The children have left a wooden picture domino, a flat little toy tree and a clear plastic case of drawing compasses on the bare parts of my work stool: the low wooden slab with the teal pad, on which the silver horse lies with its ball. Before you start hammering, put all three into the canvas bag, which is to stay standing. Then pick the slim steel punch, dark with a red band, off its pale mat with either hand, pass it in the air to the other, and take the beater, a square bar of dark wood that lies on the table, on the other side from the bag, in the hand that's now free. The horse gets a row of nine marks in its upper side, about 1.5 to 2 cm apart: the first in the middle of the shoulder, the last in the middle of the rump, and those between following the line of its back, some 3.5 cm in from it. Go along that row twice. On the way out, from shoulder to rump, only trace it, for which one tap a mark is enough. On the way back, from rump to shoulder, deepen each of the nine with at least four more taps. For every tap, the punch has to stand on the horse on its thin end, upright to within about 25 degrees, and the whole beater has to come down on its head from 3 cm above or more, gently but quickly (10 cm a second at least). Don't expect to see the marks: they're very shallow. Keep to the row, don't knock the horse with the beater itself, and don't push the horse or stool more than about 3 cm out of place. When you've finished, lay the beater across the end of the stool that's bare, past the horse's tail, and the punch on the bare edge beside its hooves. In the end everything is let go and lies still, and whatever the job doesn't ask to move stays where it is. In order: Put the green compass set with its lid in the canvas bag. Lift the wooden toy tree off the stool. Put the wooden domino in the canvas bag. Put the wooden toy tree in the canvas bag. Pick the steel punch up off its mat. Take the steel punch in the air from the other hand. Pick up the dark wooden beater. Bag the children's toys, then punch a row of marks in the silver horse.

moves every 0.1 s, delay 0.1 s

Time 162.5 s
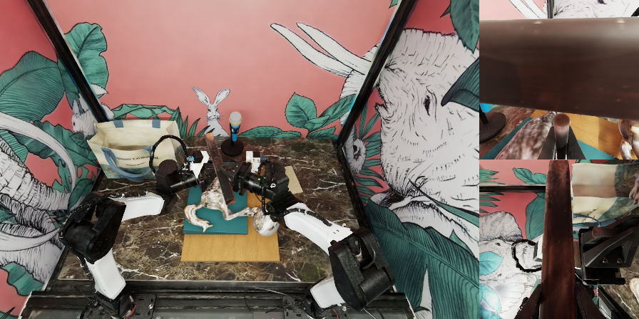C550 R482661366411503546501600497031 L485677381591506541542497409009

R499514502 L500506500
R499495502 L500506500
R500480501495500498490 L500506500
R500466501495499498490 L500506500
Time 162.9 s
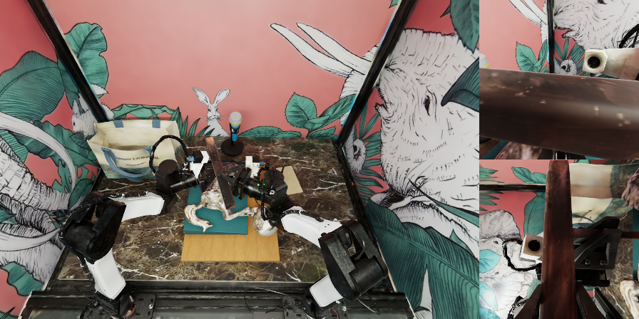C550 R481664366411500546500600500031 L485677381591506541542497409009

R500454500497499499490 L500506500
R500451499 L500506500
R501485499496500499490 L500506500
R501520499495500498490 L499506500
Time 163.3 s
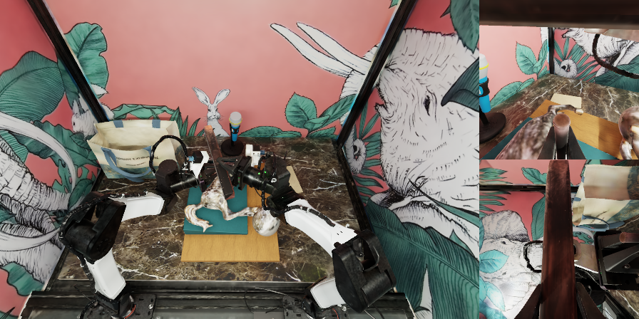C550 R481649367411498546499600502031 L485677381591506541542497409009

R500548500493500497490 L499506500
R500559501493500497490 L500506500
R499557503496500499490 L500506500
R499551502 L500505500
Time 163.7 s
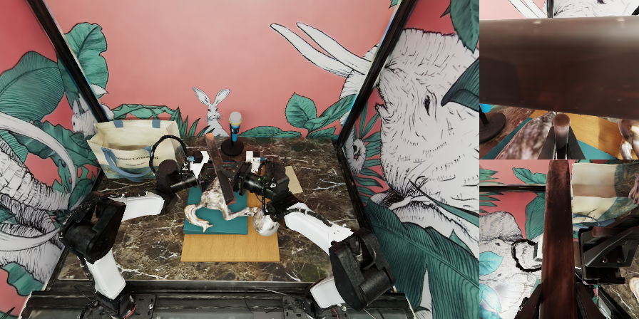C550 R482661366411503546502600497031 L485677381591506541542497409009

R499515502 L500505500
R500494501 L500505500
R500480502494500498490 L500504500
R500466501494500498490 L500504500
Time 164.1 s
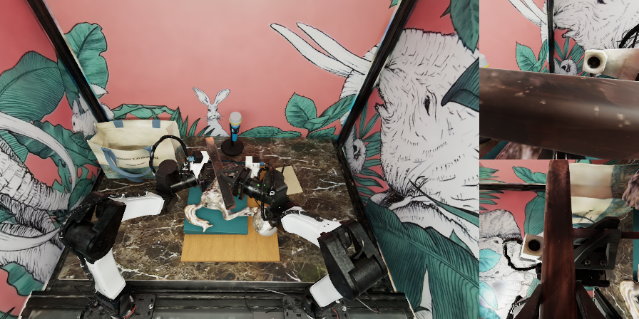C550 R481664366411500546500600500031 L485677381591506541542497409009

R500454501496500499490 L500504500
R500452499497500499490 L500504500
R500486499496499499490 L500504500
R500521499494499498490 L500504500
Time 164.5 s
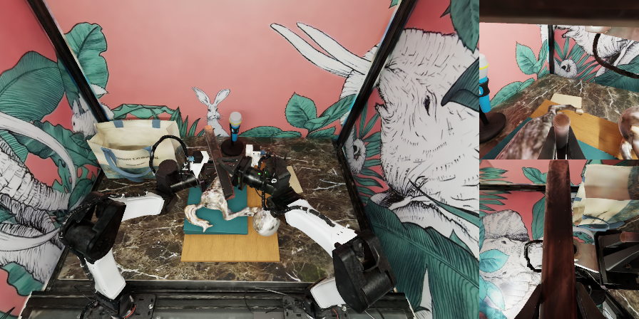C550 R481649366411498546499600502031 L485677381591506541542497409009

R500549500493499497490 L500504500
R499559501493500497490 L500504500
R499558503495500498490 L500504500
R499551503 L500504500
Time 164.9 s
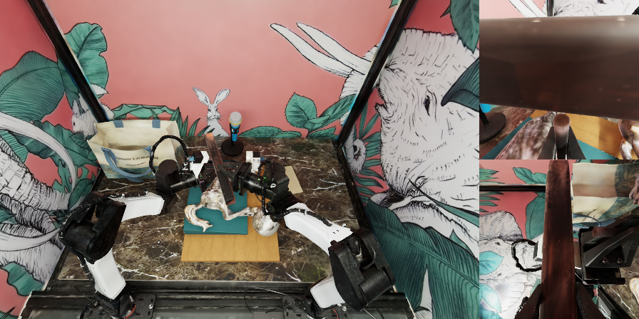C550 R482661366411503546502600497031 L485677381591506541542497409009

R500514502 L500504500
R500494502 L500504500
R500480501495500498490 L500503500
R500466501495500498490 L500504500
